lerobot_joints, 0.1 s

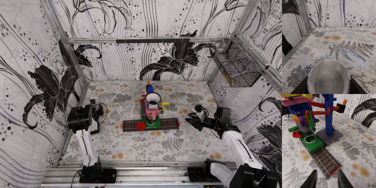R joints -12 60 35 -23 -55 -42, 274 -226 186, 55 72 -43, 79 -61 -1, 36. L joints 14 128 40 72 2 1, 474 408 38, 95 17 -27, 17 -98 -4, 59. Camera -129 58 897, 64 0 -77, -1 -100 -1
{"right_j1.pos": -11.8, "right_j2.pos": 60.2, "right_j3.pos": 35.3, "right_j4.pos": -23.1, "right_j5.pos": -55.0, "right_j6.pos": -42.3, "right_grip.pos": 39, "left_j1.pos": 14.1, "left_j2.pos": 128.0, "left_j3.pos": 40.0, "left_j4.pos": 71.8, "left_j5.pos": 2.2, "left_j6.pos": 1.1, "left_grip.pos": 64}

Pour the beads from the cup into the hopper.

{"right_j1.pos": -11.8, "right_j2.pos": 60.2, "right_j3.pos": 35.3, "right_j4.pos": -23.1, "right_j5.pos": -55.0, "right_j6.pos": -42.3, "right_grip.pos": 39, "left_j1.pos": 14.2, "left_j2.pos": 128.0, "left_j3.pos": 40.0, "left_j4.pos": 71.9, "left_j5.pos": 2.3, "left_j6.pos": 1.1, "left_grip.pos": 21}
